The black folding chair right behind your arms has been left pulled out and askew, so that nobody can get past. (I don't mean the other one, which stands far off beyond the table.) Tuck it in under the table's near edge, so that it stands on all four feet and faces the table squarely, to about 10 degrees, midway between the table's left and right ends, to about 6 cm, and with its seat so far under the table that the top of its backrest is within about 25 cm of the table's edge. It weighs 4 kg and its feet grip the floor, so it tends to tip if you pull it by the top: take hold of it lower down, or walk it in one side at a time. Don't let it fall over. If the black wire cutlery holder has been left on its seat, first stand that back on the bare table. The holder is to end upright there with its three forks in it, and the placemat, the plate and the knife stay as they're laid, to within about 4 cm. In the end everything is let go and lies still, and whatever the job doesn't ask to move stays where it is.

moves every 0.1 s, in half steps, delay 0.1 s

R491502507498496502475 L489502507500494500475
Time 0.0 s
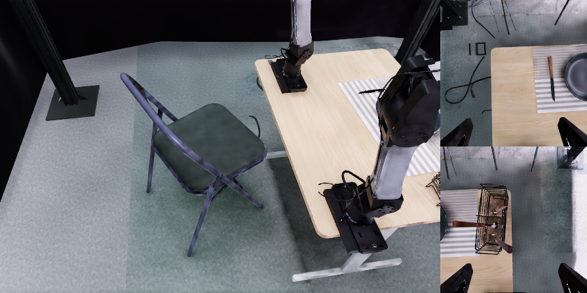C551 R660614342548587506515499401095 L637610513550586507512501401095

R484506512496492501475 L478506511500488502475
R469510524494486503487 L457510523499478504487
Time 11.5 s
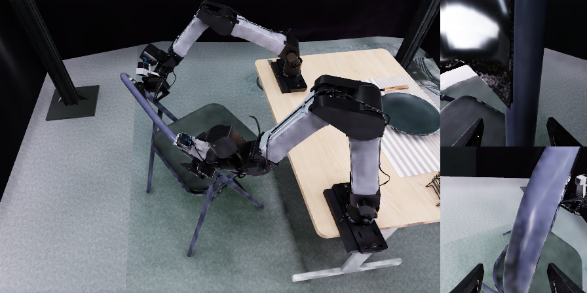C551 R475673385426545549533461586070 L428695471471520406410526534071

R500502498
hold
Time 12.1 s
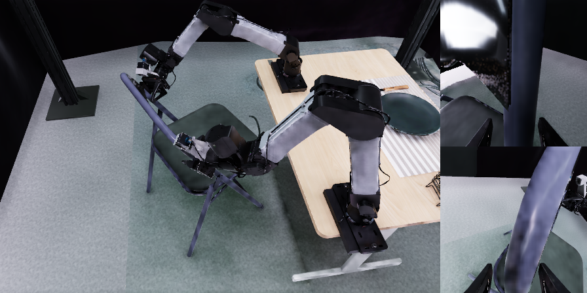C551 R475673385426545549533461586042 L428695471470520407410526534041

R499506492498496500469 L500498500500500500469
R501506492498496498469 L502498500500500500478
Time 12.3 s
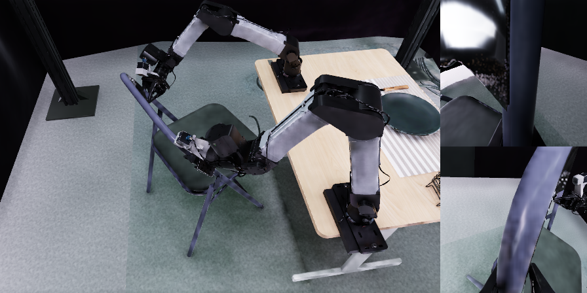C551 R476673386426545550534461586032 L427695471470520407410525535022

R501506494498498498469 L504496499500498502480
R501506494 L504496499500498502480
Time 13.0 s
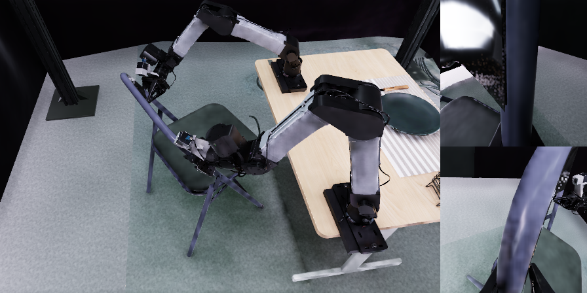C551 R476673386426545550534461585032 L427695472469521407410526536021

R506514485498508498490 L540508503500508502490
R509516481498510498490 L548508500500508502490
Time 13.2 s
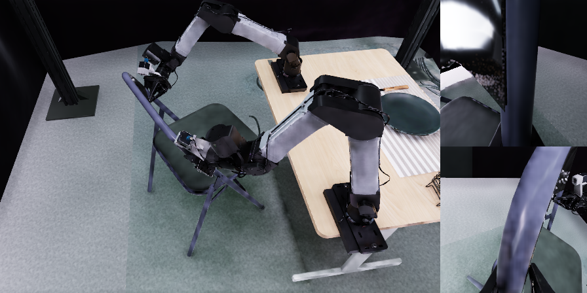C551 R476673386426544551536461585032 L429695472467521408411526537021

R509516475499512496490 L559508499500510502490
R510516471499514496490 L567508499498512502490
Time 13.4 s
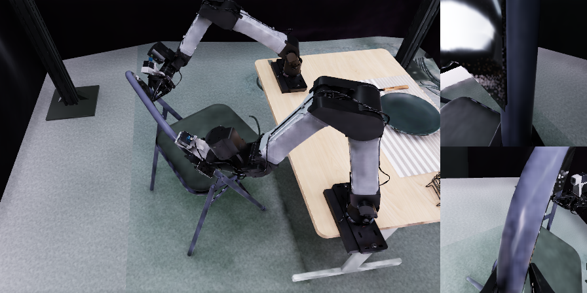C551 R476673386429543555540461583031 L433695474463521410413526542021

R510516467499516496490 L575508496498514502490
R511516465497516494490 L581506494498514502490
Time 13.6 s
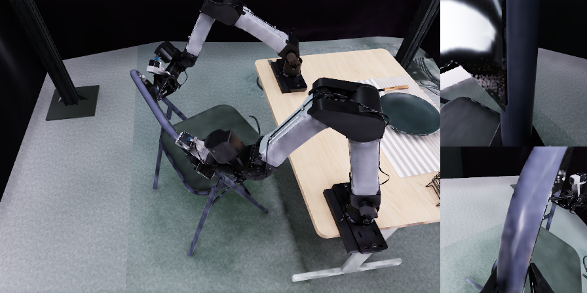C551 R477673386431543558544461581031 L436695475459521411415525545021

R511516465497514494490 L584504493498514502490
R511516465497514494490 L586504491498514502490
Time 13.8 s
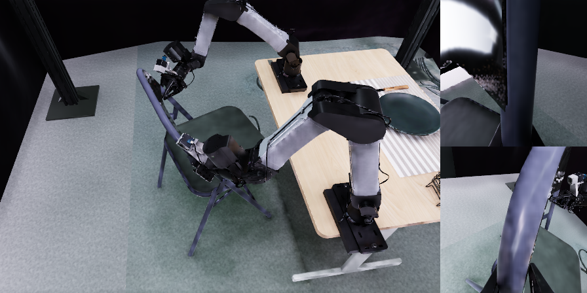C551 R479673385435542564551461577030 L444695476453522415418525552021

R509516465495512493490 L588504489496514499490
R508516467495512493490 L590504489496514499490
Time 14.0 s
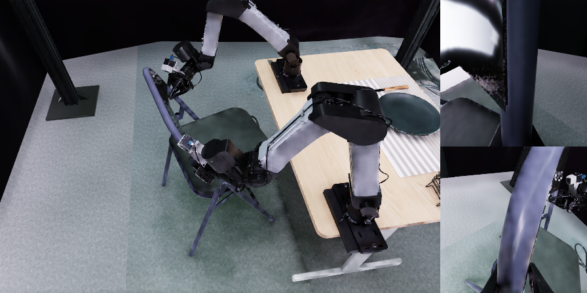C551 R480673384439541568556461573030 L450695477447522418421525557021

R502514470495506491490 L566504486496506499490
R500514470493504491490 L560500486496506501490
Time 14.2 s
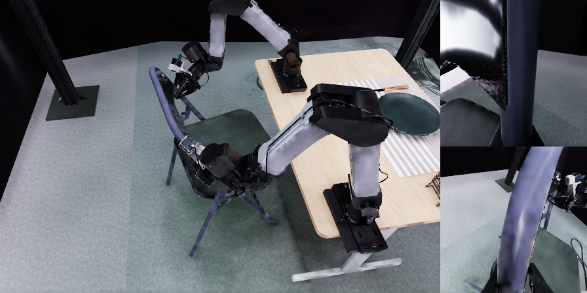C551 R481673383443541572560460570030 L456695478443522421425524561020

R498514471493502493490 L560502486496504499490
R498514471493502493490 L562500486498504500490
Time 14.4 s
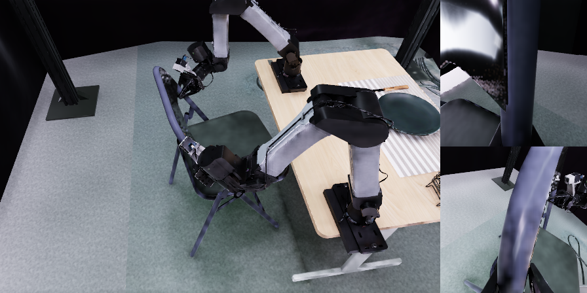C551 R482673383446541573562460568030 L459695478440521423427524564021

R495514473495500493490 L550500484
R493514473493498493490 L544500484498498500490
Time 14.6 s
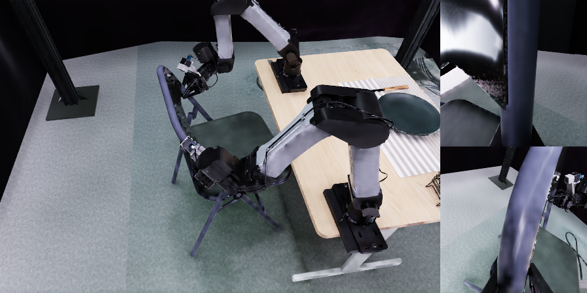C551 R483673382449541575564460566030 L462695478437521425429524566021

R491514473493496493490 L543500481496498499490
R493514473495496493490 L544500484
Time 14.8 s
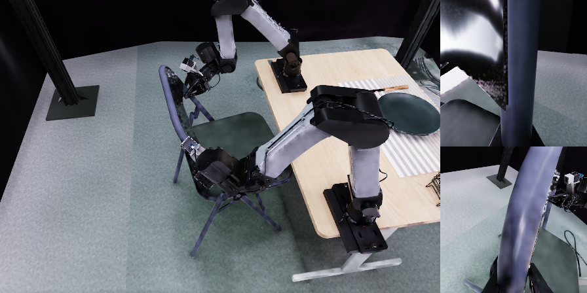C551 R483673382450541576565460564030 L464695479436521426430524568020

R491514473495496495490 L543500481496496499490
R491514475495494495490 L541500481496496499490
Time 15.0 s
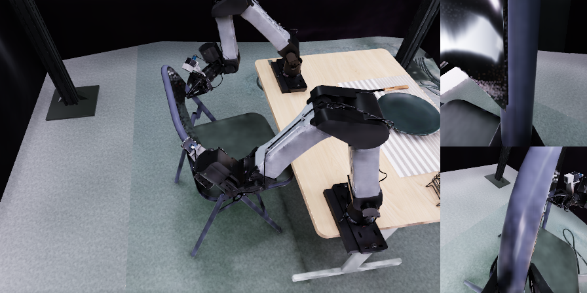C551 R484673382451541577566460563029 L466695479434521428431523569020

R489514474493492495490 L535500480496494499490
R489514474493492493490 L535500480496494499490
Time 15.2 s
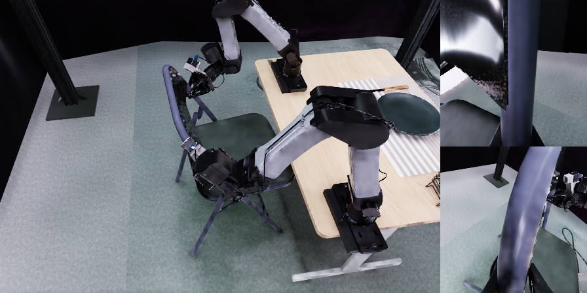C551 R484673382452541578567460562029 L467695479433521429432523570020

R489514474493492493490 L535500480496494499490
R489514474493492493490 L535500480496494499490
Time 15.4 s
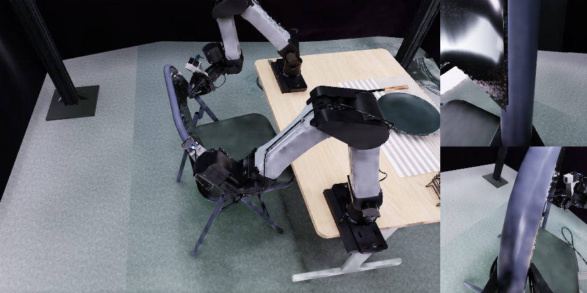C551 R484673382453541578568460561029 L468695479433522429433523571020

R489514474493492495490 L531500480496492499490
R487512476495490495490 L525500479496490499490
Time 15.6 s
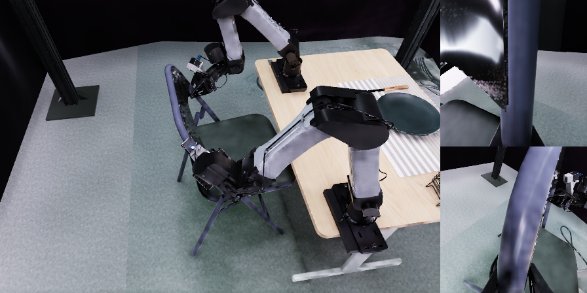C551 R484673382454541579568460561029 L469695479432522430434523571020

R487512476495490495490 L523500479496490499490
R487512476494490497490 L523500479496490499490
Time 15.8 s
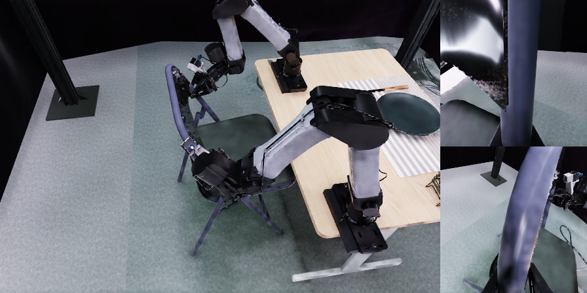C551 R484673382455542579569459560029 L470695479432522430434523572020

R489512478494490497490 L523500479496490499490
R489512478494488497490 L521500480496490499490
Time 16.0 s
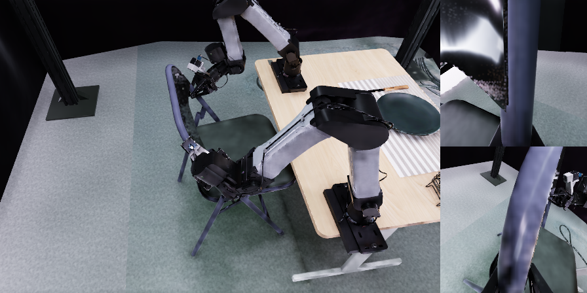C551 R484673382455542579569459560029 L470695479431522431435523572020

R487512478494488497490 L521500480494488499490
R489512478494488497490 L519500480496488499490
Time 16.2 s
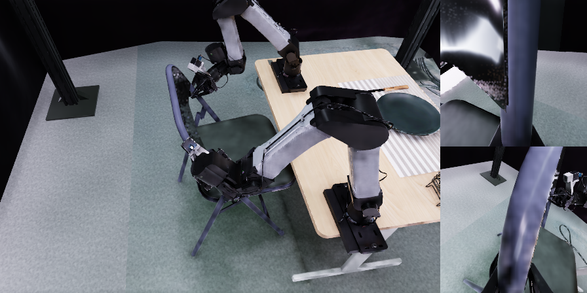C551 R484673382455542579569459560029 L470695479431522431435523572020

R489512478494488497490 L519500480496488499490
R489512478494488497490 L519500480496488499490
R489512478494488497490 L519500480496488499490
R489512478494488497490 L519500480496488499490
R488512480494488497490 L519500480496488499490
R489512478494488497490 L519500480496488499490
R488512480494488497490 L519500480496488499490
R489512478494488497490 L519500480496488499490
R492512487494488497490 L509500489498494500540
R497512496494488497490 L500500500500500500540
R497512496494488497490 L503492510500498500540
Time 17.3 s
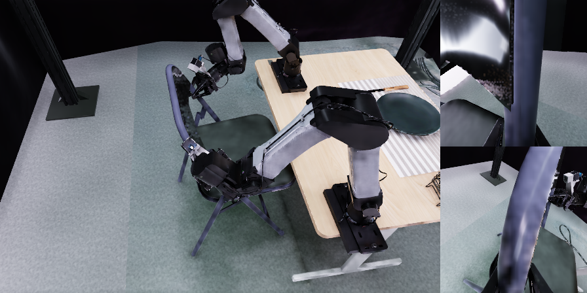C551 R484673382455542579569459560029 L472695477433522429433524570043

R497512494494488497490 L489484535502504502512
R497512494494488497490 L495472552502498500507
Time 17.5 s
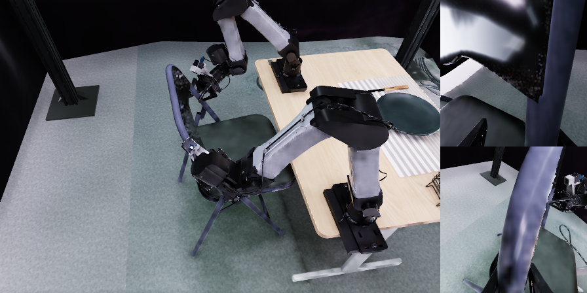C551 R484673382455542579569459560029 L474696476436522426431525568066

R497512494494488497490 L500460563502492500500
R497512494494488497490 L501458555502484500500
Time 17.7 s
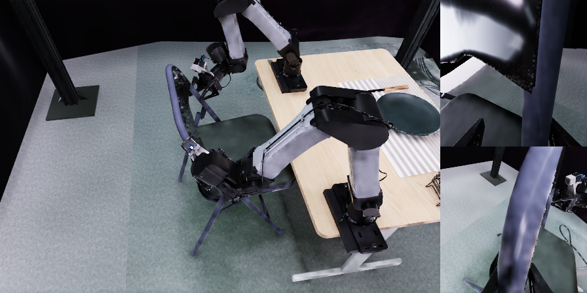C551 R484673382455542579569459560029 L475694479437522425430526566069

R497512494494488497490 L505466541501478496500
R497512494494488497490 L501478526501474492500
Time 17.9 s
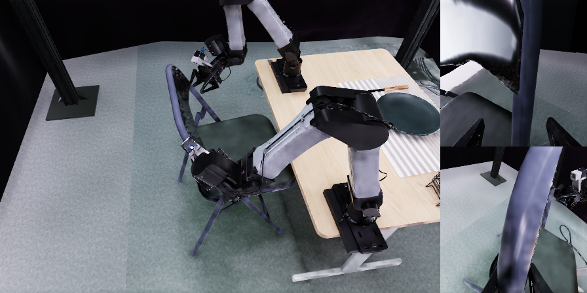C551 R484673382455541579569460560029 L475690483440521423427524564069

R497512494495488495490 L498484516500474488500
R497512494495490495490 L492484513500476486500
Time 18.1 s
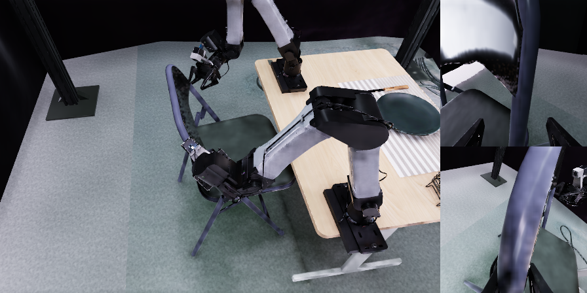C551 R484673382454541579569460560029 L474688485446522419422523558069

R497512494495490495490 L493484511500480484500
R497512494495490493490 L491478511502482484500
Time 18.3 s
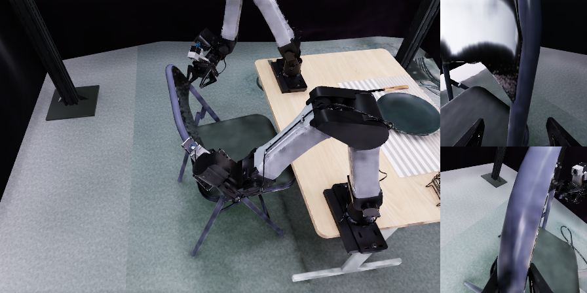C551 R484673382454541579569460561029 L473686484453522415418524552069

R497512494495490493490 L489472511504482484500
R497512494495492493490 L486466512506482485500
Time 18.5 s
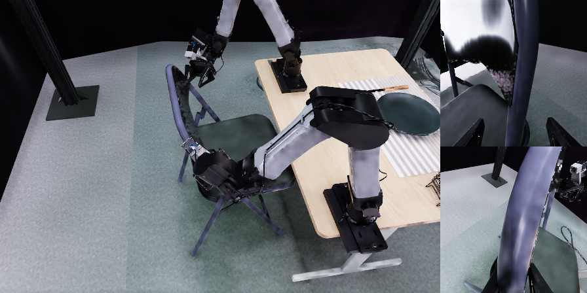C551 R484673382454541579569460561029 L471685484458524412416525547069

R497512494495492495490 L486462512506482483500
R497512492495492495490 L493464507509480477500
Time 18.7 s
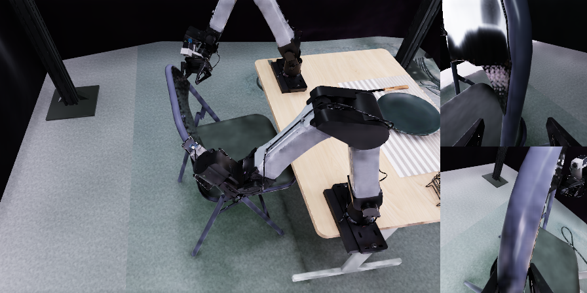C551 R484673382453541578568460561030 L468682485462525411413524544069

R497510492495494495490 L498470502510478471500
R495510491495494495490 L502478486515476466500
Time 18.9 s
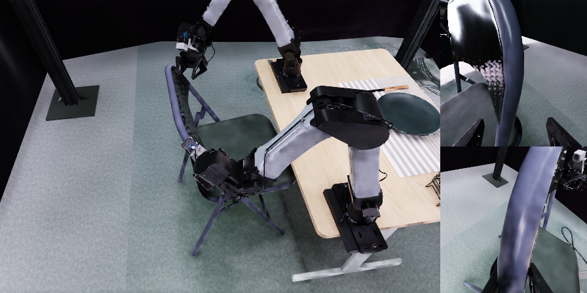C551 R484673382453541578568460562030 L464677486467527410411522539069

R495510491494494497490 L507486479517476462500
R495510491494494497490 L511490477519478464500
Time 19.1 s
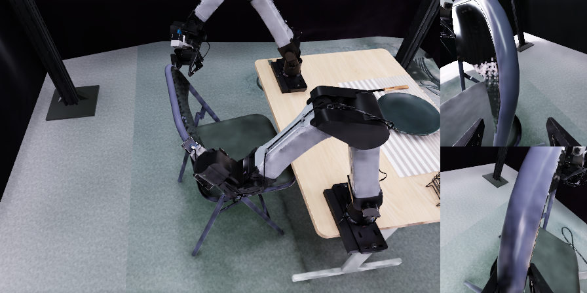C551 R484673382453541578568460562030 L461674484474530408409523534069

R495510491494494497490 L515498480516486468500
R495510491494494497490 L518506486514492472500
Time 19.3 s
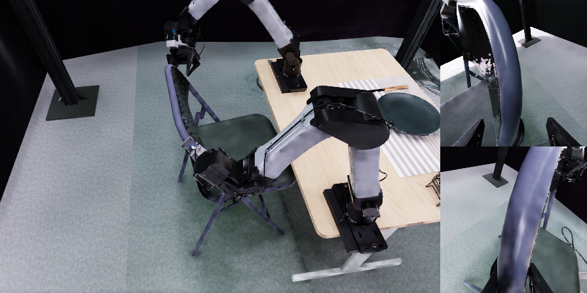C551 R484673382453541578568460562030 L460671481481534408408525528069

R495510491494494497490 L517508492513496475500
R495510491494494497490 L507506495513498479500
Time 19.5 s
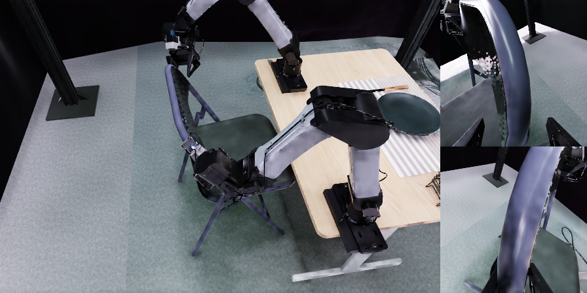C551 R484673382453541578568460562030 L461671478485536408408529526069

R495510491494494497490 L500502498512498483500
R495510491494494497490 L496500499512500483500
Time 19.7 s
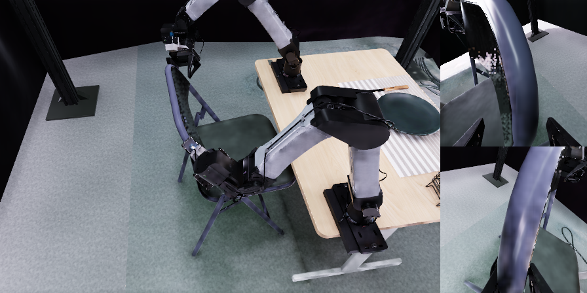C551 R484673382453541578568460562030 L462671476487537408408529525069

R495510491494494497490 L496500499512500483500
R495510491494494497490 L498504502512502483500
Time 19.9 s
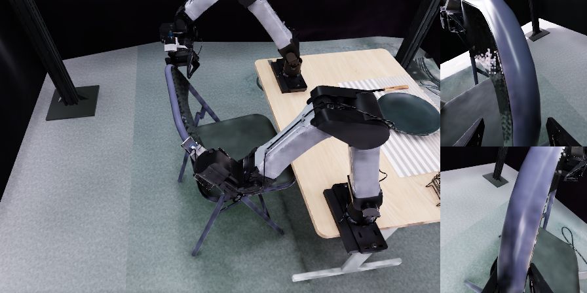C551 R484673382453541578568460562030 L461671475488538408407529524069

R495510491494494497490 L501506508510502483500
R495510491496494498490 L500506512510504485500
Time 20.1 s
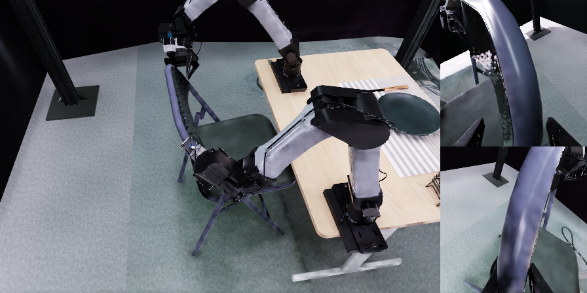C551 R484673382453542578567460562030 L461670474489539408407529523069

R495508491496494499490 L500506516508504485500
R495510491496494499490 L500506516508504487500
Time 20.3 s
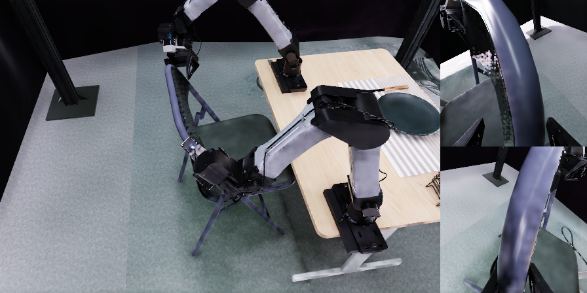C551 R484673382453542578567460562030 L461670474490539409407530523069

R495510491496494499490 L500506516508504487500
R495508491496494499490 L500506516508504487500
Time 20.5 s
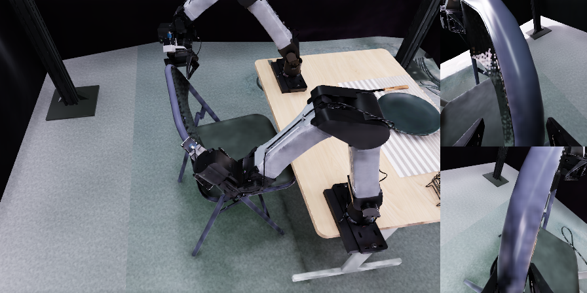C551 R484673382453542578567460562030 L461670474490539409408530523069

R495508491496494499490 L500506516507504489500
R495508491496494499490 L502508512505504491500
